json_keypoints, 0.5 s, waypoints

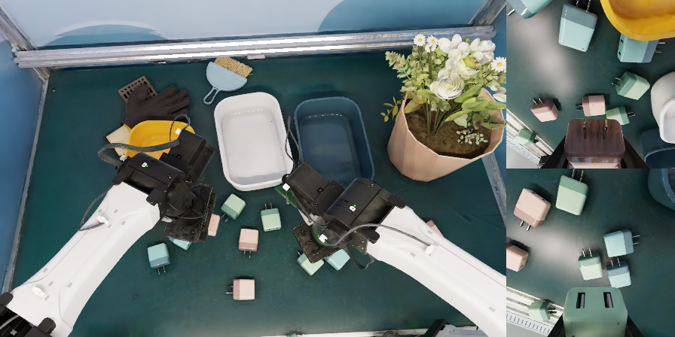R 208 -95 150, 5 6 -100, 44 -90 -3, 41. L 256 119 137, -3 -19 -98, 96 -27 2, 41. Camera 73 20 847, 38 0 -92, -5 -100 -2
{"right": {"points": [201.7, -102.2, 269.8, 194.7, -67.1, 151.2, 221.5, -122.4, 149.2]}, "left": {"points": [259.7, 142.3, 254.4, 286.0, 111.0, 137.4, 226.7, 127.4, 135.9]}}

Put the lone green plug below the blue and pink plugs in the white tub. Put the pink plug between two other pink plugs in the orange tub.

{"right": {"points": [333.2, -35.4, 259.7, 336.1, 0.8, 143.1, 362.6, -35.8, 141.2]}, "left": {"points": [368.4, 194.5, 228.0, 391.8, 206.7, 108.8, 346.8, 214.9, 109.6]}}
